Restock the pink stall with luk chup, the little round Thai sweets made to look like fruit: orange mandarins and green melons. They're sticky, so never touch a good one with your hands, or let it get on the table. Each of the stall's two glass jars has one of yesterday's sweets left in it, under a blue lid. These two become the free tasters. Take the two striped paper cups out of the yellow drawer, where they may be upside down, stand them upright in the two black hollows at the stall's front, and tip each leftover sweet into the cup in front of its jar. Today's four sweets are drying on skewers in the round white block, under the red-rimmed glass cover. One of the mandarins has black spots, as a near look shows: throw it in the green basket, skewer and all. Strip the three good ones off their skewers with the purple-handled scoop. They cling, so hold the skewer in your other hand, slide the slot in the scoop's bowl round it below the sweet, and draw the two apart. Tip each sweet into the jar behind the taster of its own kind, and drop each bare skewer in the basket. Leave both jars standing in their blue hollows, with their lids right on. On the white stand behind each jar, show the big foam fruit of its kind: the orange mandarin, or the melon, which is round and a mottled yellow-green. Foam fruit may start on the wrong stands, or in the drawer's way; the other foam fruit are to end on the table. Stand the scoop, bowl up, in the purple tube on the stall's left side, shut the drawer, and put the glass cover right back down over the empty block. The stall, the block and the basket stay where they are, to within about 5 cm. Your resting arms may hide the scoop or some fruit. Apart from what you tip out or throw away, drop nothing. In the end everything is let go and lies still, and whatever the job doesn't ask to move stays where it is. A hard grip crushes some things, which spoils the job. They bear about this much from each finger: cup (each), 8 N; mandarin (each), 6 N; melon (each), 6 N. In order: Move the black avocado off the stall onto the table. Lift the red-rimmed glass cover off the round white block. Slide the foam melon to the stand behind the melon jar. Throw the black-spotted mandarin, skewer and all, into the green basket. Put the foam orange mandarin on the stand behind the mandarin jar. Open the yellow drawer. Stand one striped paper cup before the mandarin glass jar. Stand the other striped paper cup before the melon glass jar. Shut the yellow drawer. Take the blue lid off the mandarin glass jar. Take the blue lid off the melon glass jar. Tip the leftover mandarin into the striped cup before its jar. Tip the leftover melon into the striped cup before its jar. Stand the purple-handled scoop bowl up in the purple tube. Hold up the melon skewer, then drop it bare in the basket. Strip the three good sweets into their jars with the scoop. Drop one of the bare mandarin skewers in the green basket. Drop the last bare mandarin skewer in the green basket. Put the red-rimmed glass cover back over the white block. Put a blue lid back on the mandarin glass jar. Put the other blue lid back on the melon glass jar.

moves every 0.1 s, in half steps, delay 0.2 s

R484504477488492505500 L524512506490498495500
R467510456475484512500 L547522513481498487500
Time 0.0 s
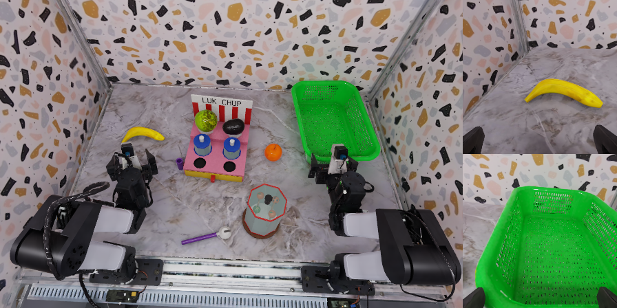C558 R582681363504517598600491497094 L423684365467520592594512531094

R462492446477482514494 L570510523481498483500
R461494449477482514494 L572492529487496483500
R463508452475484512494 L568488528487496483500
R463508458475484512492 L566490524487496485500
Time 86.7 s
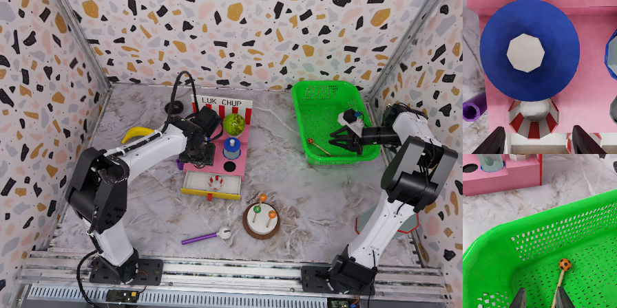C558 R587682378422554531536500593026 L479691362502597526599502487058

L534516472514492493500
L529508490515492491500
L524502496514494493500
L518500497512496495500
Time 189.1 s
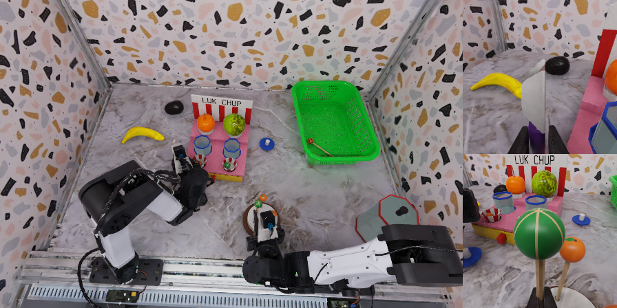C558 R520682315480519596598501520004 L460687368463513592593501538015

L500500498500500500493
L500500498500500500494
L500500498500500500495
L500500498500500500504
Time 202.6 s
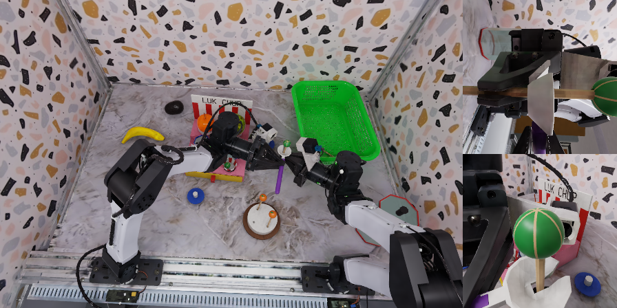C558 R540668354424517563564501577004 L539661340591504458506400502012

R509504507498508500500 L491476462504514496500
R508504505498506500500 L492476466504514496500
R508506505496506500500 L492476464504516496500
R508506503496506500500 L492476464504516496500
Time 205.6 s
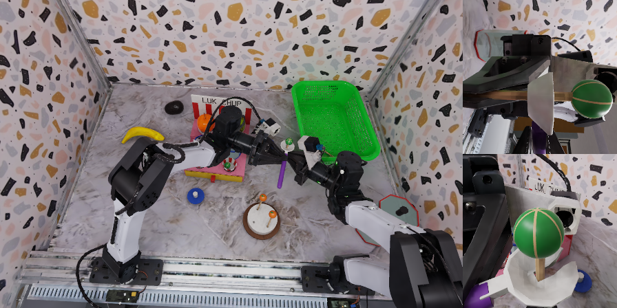C558 R542668355428517567568501573004 L541658343590504456505400501012

R496498498 L493490488504510496500
R496496498 L493488486504508496500
R498496498 L493488488504508496500
R498496500 L495490490504506496500
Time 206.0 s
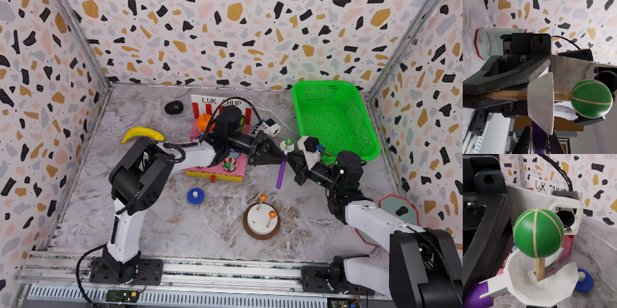C558 R542668355427517567568502573004 L541659343589503455505400502012

L497490490504504498500
L497492492
L500492494
L500492494
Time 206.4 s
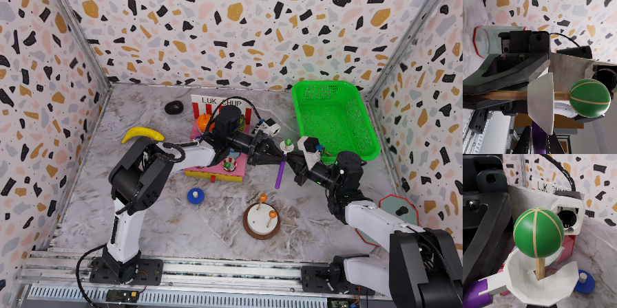C558 R541668355427517566567502574004 L540658342589503454504400501012

L500494494
L500494494
L500496494
L500496494
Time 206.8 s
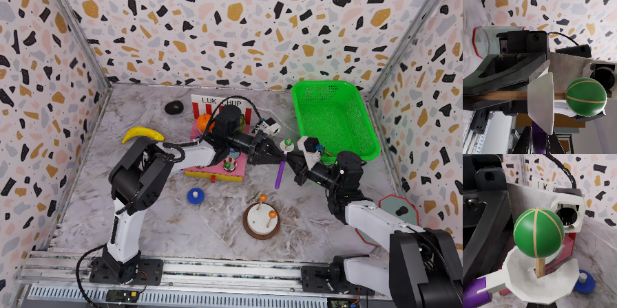C558 R541668355427517566567502574004 L540658342588503454503400499012

L500496494
L500496494
L500496496
L500498496
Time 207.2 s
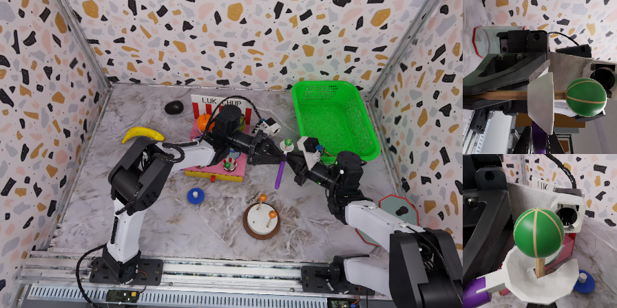C558 R541668355427517566567501574004 L540658342588503453503400500012

hold
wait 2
R500504502502500500500
R500508502504500500500
R500516502
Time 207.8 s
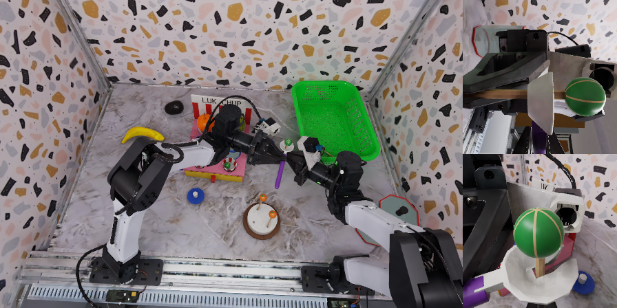C558 R541668355427517566567501574004 L540657342588503453504400500012

R500522500
R500520500 L502504498
R500516498 L502504498
R498508498 L502504498
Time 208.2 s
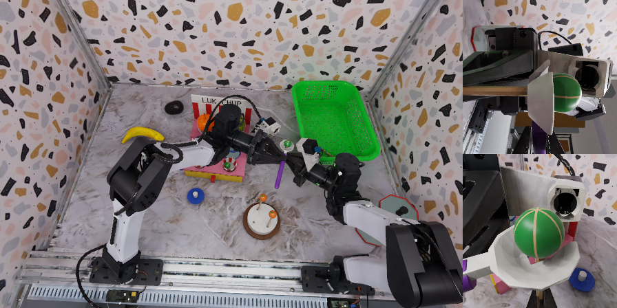C558 R542671355427517566567501574004 L540657342588503453503400500012

R498510498 L502504498
R498516498 L502504498
R500520496
R500516498 L500504500
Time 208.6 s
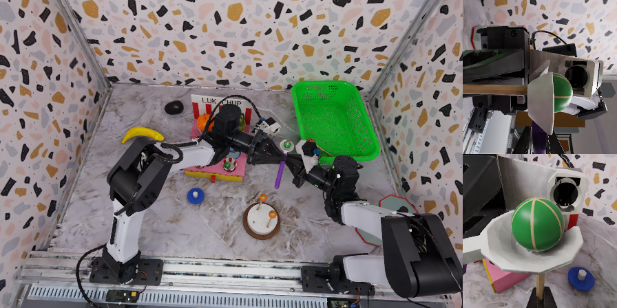C558 R542673356427516567568500574004 L540657342588503453503400500012

R498510498 L500504500
R498508498 L500504500
R498508498 L500504500
R498510498 L500504502
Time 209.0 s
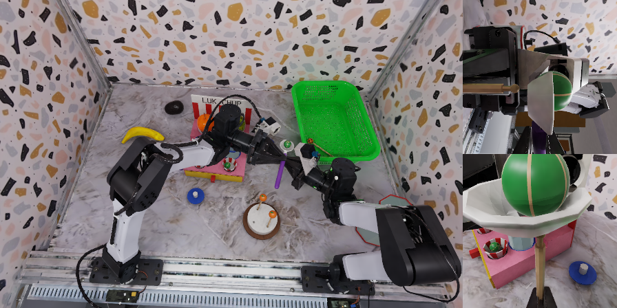C558 R542677356428517567568501573004 L540657342588503453503400499012

R498512498
R500514496500498500500
R500514496
R500508496
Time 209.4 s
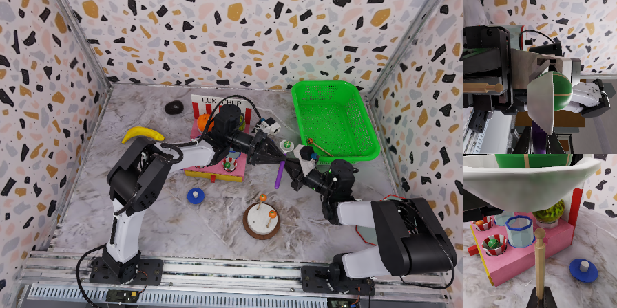C558 R542680356428517567568501573004 L540657342588503453503400499012

R498506496
R500500496
R498498498
hold
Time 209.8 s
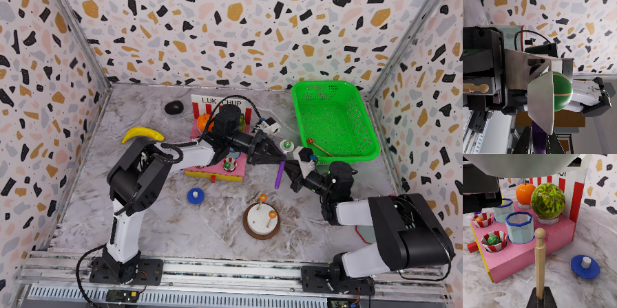C558 R542681355428518567568501573004 L540657342588503453503400499012

hold
hold
hold
R512506495496494500500 L482500499
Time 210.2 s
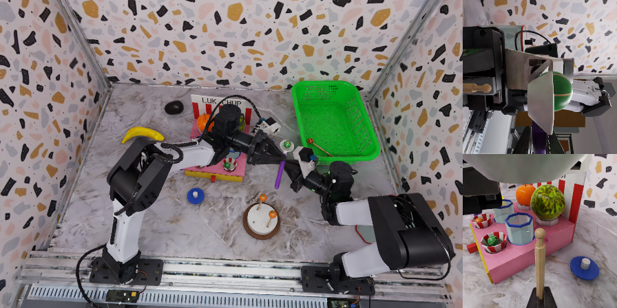C558 R542681356428517567568501573004 L540657342588503453503400499012

R523512490490492499500 L466500496502498500500
R538496491484492499500 L449510511504484502500
R538478491480492499500 L436508530508472499500
R534446500486492499500 L431510549512464499500
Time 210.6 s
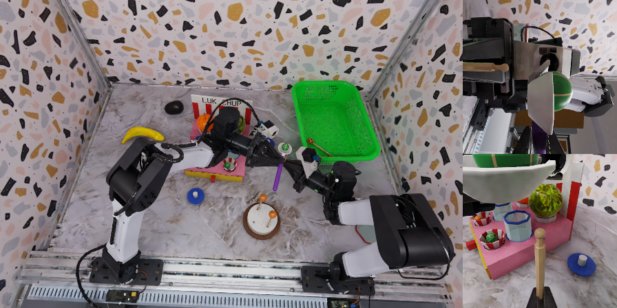C558 R545682355428519566568502573004 L538660341589504454506400502012

R530438502490490497500 L432516557514460499500
R522460497488490497500 L445514550514464499500
R528472498484492495500 L445516548514464499500
R534476502484492495500 L443514548516464501500
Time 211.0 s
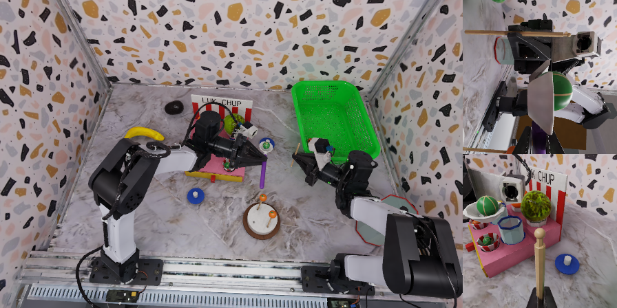C558 R551674357428520566568502574004 L528664346594507467508400503012

R532472506488494495500 L447510544516468499500
R537476514489492491500 L443510548516466501500
R539488517485492487500 L441514550514464501500
R539496519485494489500 L445512544514468501500
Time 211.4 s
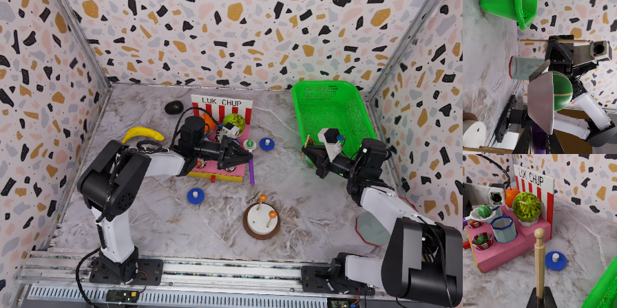C558 R558669360428525565567503574004 L519670352598510483511401505012

R545506521481492487500 L441516548514466501500
R550514523477490487500 L439516548514464503500
R539510519481490489500 L450508539514472501500
R539512517483492489500 L462502531514478501500
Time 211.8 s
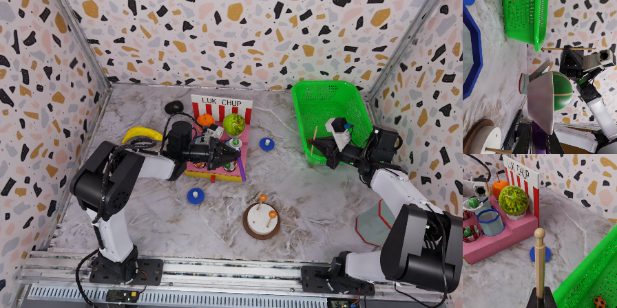C558 R567667367430534563567500574004 L509677358599514502514401506012

R541516519481492487500 L473498522512486501500
R556514534481494485500 L475504516510488501500
R561528538485498483500 L481512509506492506500
R554544530487498483500 L488516503503496512500
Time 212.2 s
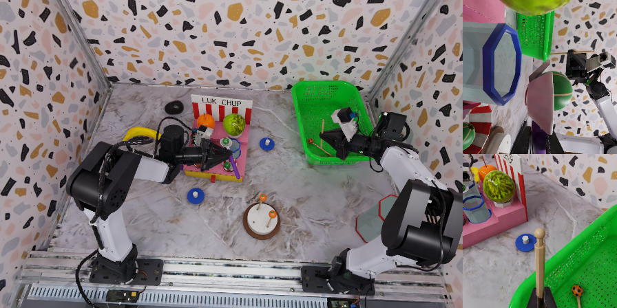C558 R574668372431542559565499576004 L504680361598516511515401507012

R546552525487498485500 L494520498501500514500
R533554516487500491500 L494520496497500522500
R522550505488500497500 L494514498498498526500
R512542495488500501500 L494510500496498528500
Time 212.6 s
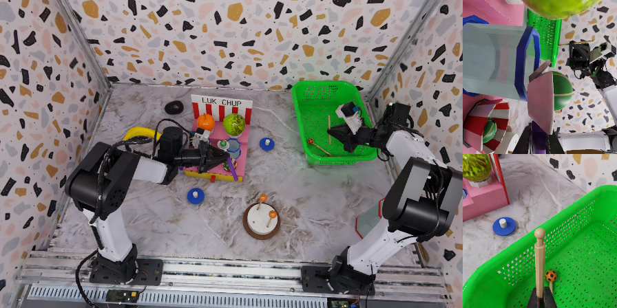C558 R584675381436551557564496576004 L502684361597521513520402509012

R508528493490500503500 L494510500497498522500
R504516494492500503500 L494510500496500526500
R502504494 L494508496494500532500
R500502494 L494506498493500539500
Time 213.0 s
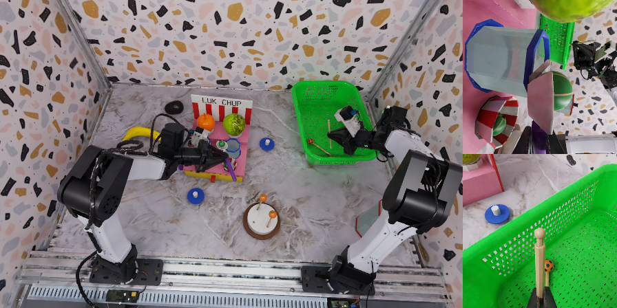C558 R586681382436554555564498576004 L501685361594531514530405510012

R500502494 L492506497493500541500
R500502494 L494502494495500540500
R500502494 L494498494497500540500
R500500494 L496494494498500534500
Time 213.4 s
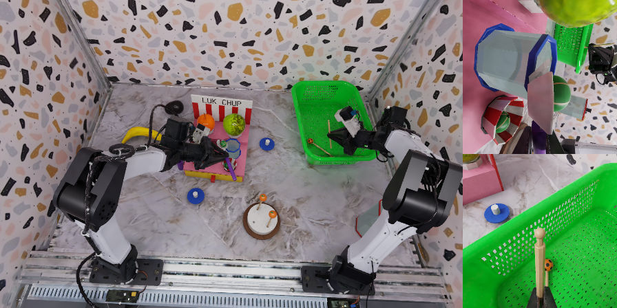C558 R586682382437554555564498577004 L501685362588546513544411512012

L496490498498500528500
R498496500 L494492498499500522500
R498496502 L494490498499502520500
L496492498499502520500
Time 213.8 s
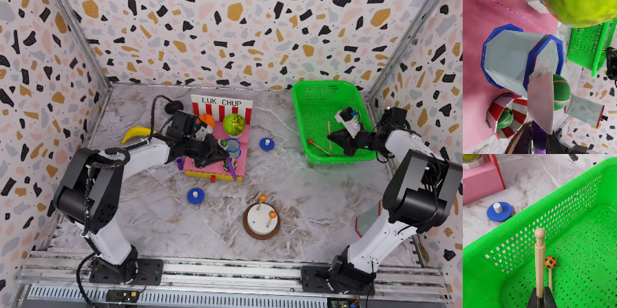C558 R586682381436555554565501576004 L501685362580559512557419514012

L498490498499502520500
L498494498499502520500
L496500496497502520500
L496502496497502520500
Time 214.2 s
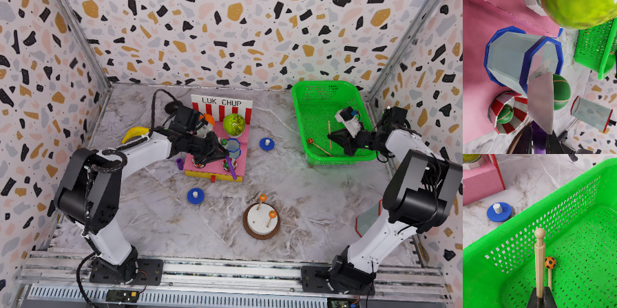C558 R587682381436555554565501576004 L501683363575565512564424514012

L496504496495502522500
L498508496495502522500
L496512496495502522500
L494514496493502522500
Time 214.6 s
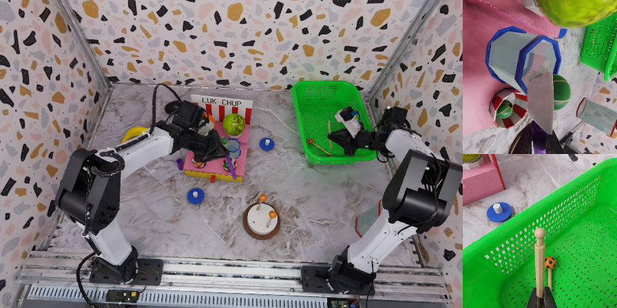C558 R587682381436555554565501576004 L501681363570571512569429514012

L494512496493502522500
L500506500495502520500
L504504500497504516500
L502506500497504514500
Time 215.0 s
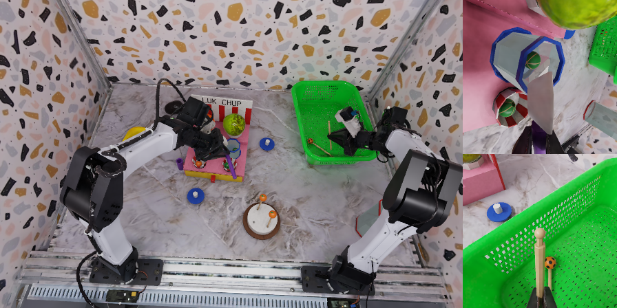C558 R587682381436555554565501576004 L501681363564576511575436515012

L498510498497502510500
L496510498497502508500
L498510496496502506500
L498508498498502506500
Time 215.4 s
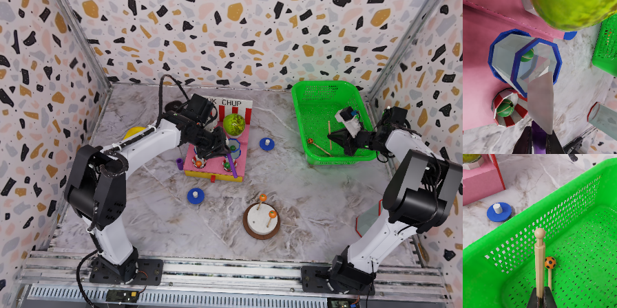C558 R587682381436555554565501576004 L502681363560579510578439515011

L500508498498502506500
L500506498
hold
hold
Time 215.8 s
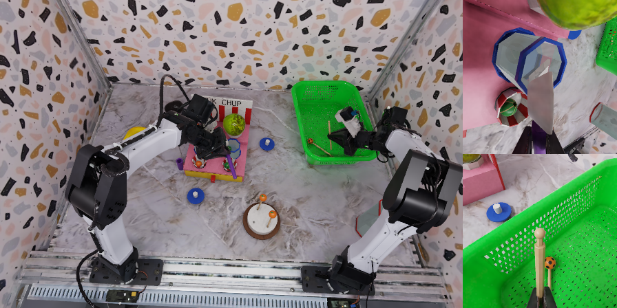C558 R587682381436555554565500576004 L502682363559580509579440515012

hold
hold
hold
R500500500500500500523
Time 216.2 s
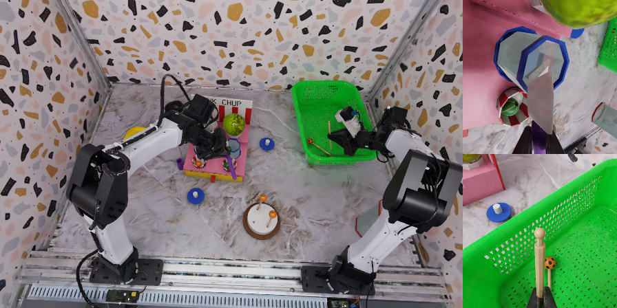C558 R587682381436555554565500576004 L502682363558581509580441515011

R500500500500500500523
R500500500500500500514
hold
hold
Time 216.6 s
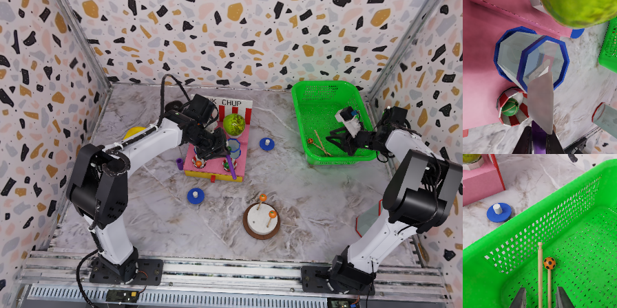C558 R587682381436555554564500576026 L502682363558581509580441515012

hold
hold
hold
hold
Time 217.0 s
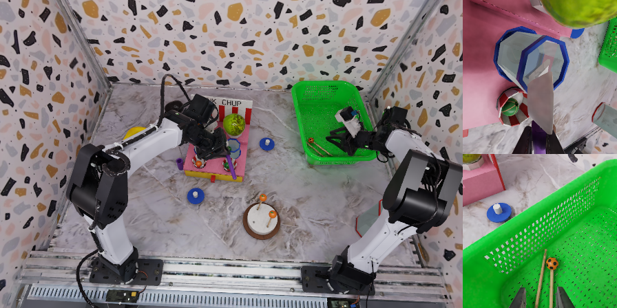C558 R587682381436555554564500576026 L502682363558581509580441515012

hold
R475486492502494506500
R449472481507488510500
R445468480507488512500
R428460471509484513500
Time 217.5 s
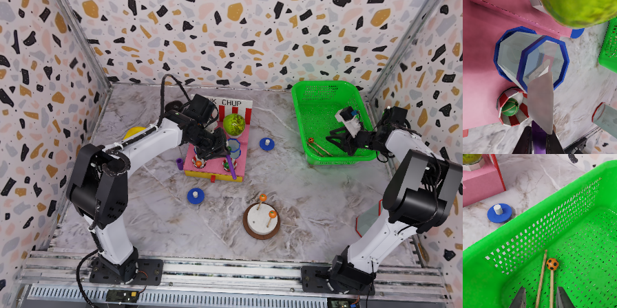C558 R586681381435554554564500577026 L502682363558581509580441515012

R422448467513484513500
R420446465515482513500
R415454460515480515500
R417466455515480515500
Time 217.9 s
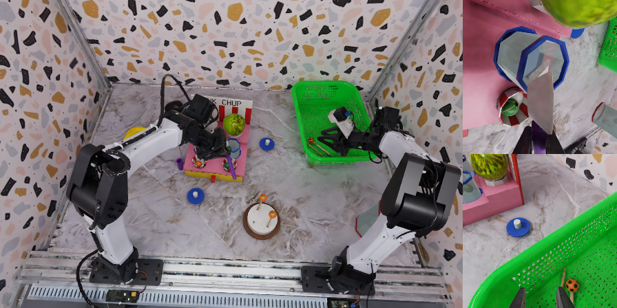C558 R577678379429549550558501581026 L502682363558581509580441515012

R420478449513482515500
R424486445513480513500
R428488443513480513500
R430494443513480513500
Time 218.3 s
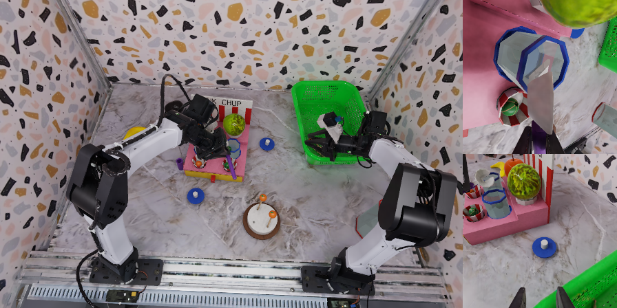C558 R564675373421541545549500587026 L502682363558581509580441515012

R432498434511480515500
R433496432511480515500
R437494430511480513500
R441494428513480513500
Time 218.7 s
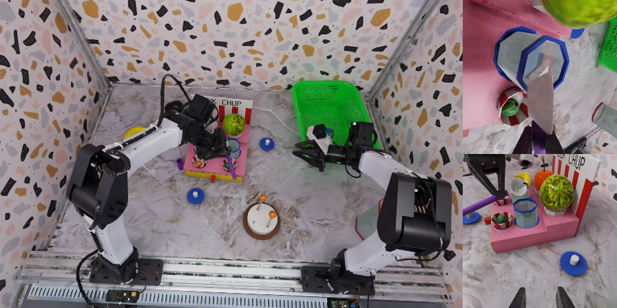C558 R552676362413533536538500592026 L502682363558581509580441515012

R445498425515478513500
R449500427513480513500
R455508427515480513500
R457516425515480513500
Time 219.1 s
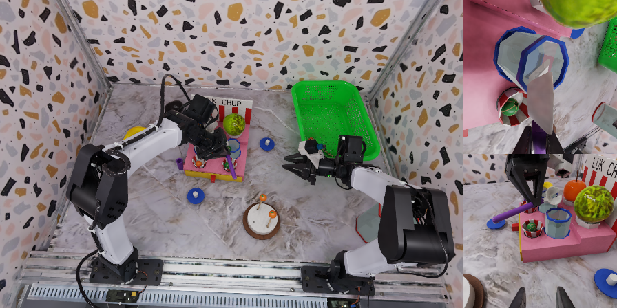C558 R543678351407525527528499596026 L502682363558581509580441515012

R463518430515482511500
R465524432515482511500
R470524438515484509500
R474528442513486509500
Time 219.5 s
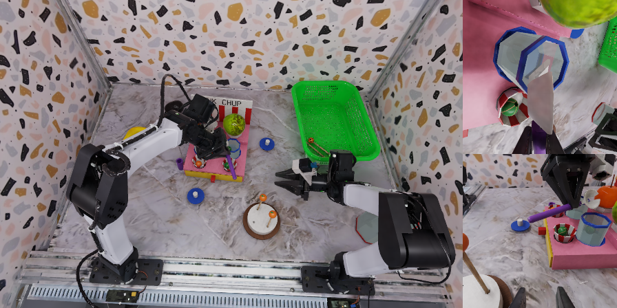C558 R536682339403519518518497598026 L502682363558581509580441515012

R481522459508490505500
R486520467504492504500
R490516473502494502500
R492522468496496502500
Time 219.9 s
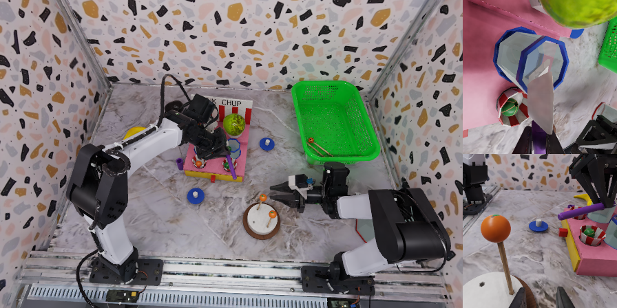C558 R533687331402514512511494599026 L502682363558581509580441515012

R492522468492496501500
R492518472492496501500
R494516476494498500500
R494518474492498501500
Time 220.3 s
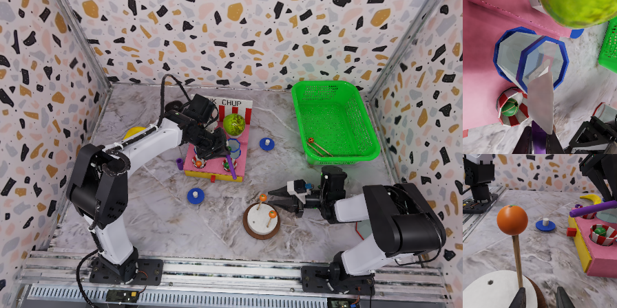C558 R531690327401513509508495600026 L502682363558581509580441515012

R494520474492498501500
R494516476492498501500
R497512480
R497508484
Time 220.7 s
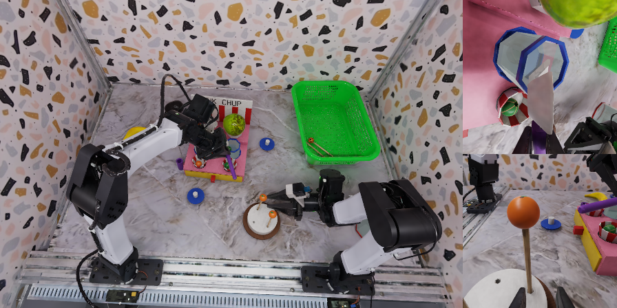C558 R531691325401513507507497600026 L502682363558581509580441515012

R497504486
R497506486
R499506486
R499506488
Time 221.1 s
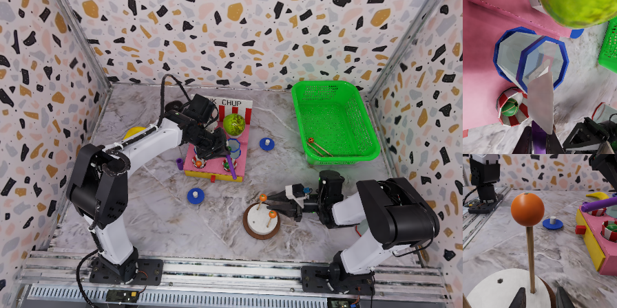C558 R530692325401512507507498600026 L502682363558581509580441515012

R499506490
R500502496
hold
hold
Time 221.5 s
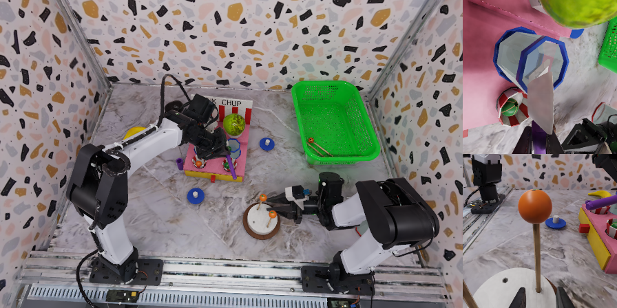C558 R530693323401512506506500600026 L502682363558581509580441515012

hold
R493492509506502500500
R483482513510506501500
R475484514510506501500
R471488514508506501500
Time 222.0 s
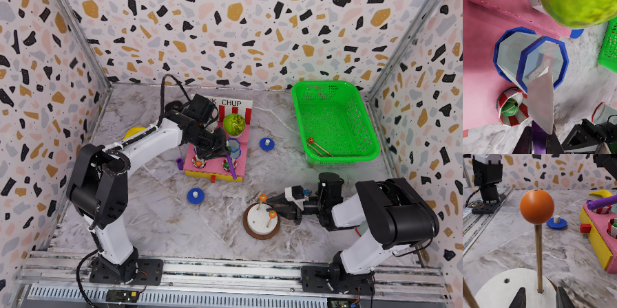C558 R530693323401512506506500600026 L502682363558581509580441515012

R471498512502504500500
R470504504500502498500
R480506505
R491504509
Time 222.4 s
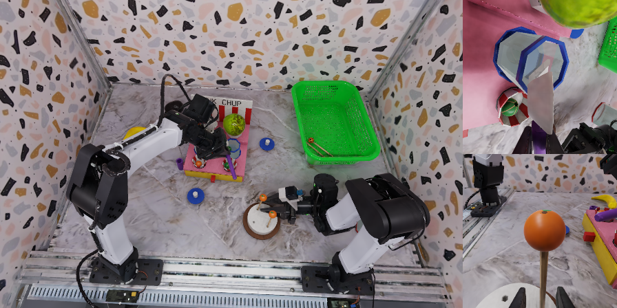C558 R525691322401512505505498600026 L502682363558581509580441515012

R499504512500506500500
R501504510
R501504508
R500502506
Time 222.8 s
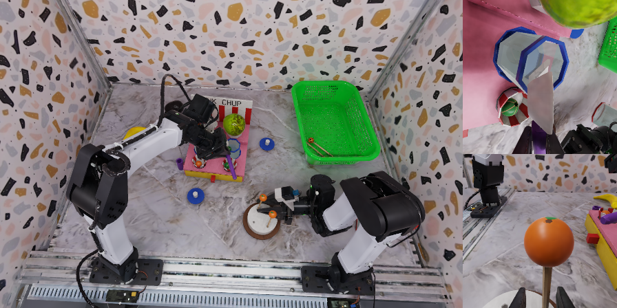C558 R523692322401512505505499600026 L502682363558581509580441515012

R500502506502504500494
R500502504502502500494
R500502502500502500488
R500500500500500500489
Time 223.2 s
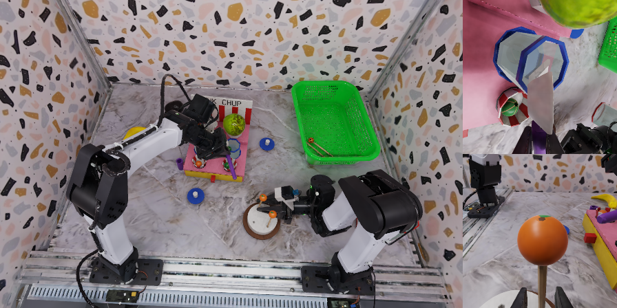C558 R523692323401512506506499600022 L502682363558581509580441515012

R500500500500500500491
R500500498500500500494
R500500498500500500495
hold
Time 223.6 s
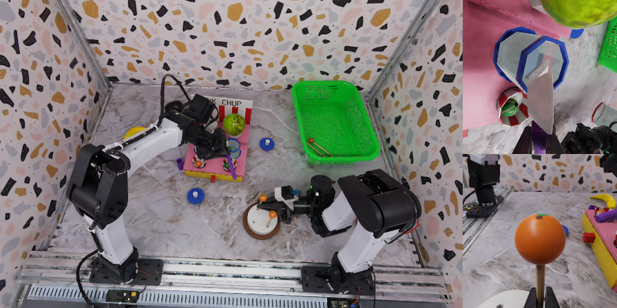C558 R523692323401512507507498600006 L502682363558581509580441515012

hold
hold
R500500500500500500504
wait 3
R502498498496500498500
R504494498494500498500
R506486498492500497500
R506480496494500498500
R504474496494498498500
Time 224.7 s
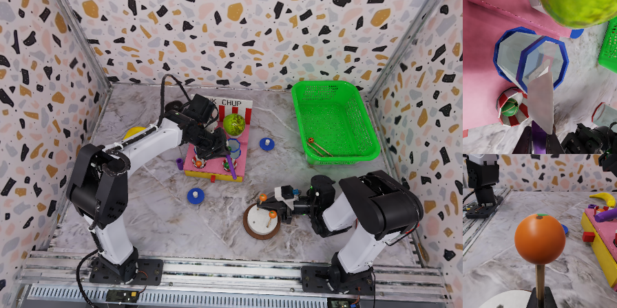C558 R523692323401513507507500600004 L502682363558581509580441515012

R504476494492498499500
R502464498498496500500
R502452500504496502500
R502462500
